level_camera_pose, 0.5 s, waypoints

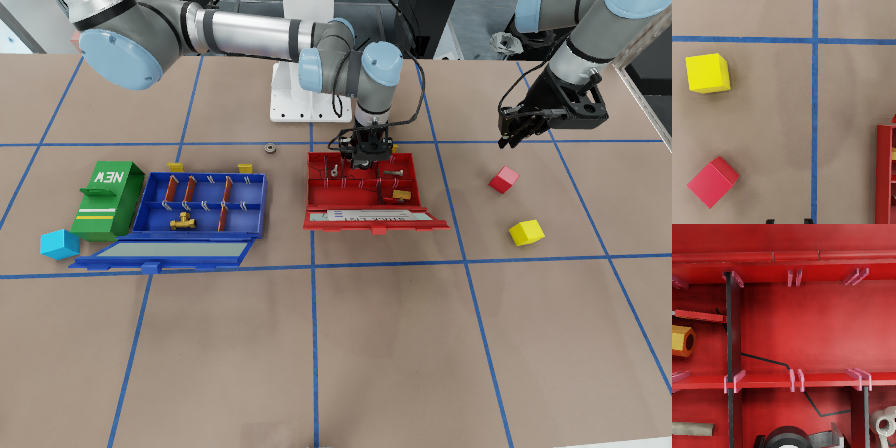R 104 651 489, 0 100 0, -100 0 -2, 52. L 418 486 439, 0 100 0, -100 0 -4, 24. Camera 704, 4 91 42, 100 -5 0
R526663372500600500400500498052 L605621360500600500400500496024

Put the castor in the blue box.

R526653372500600500400500498012
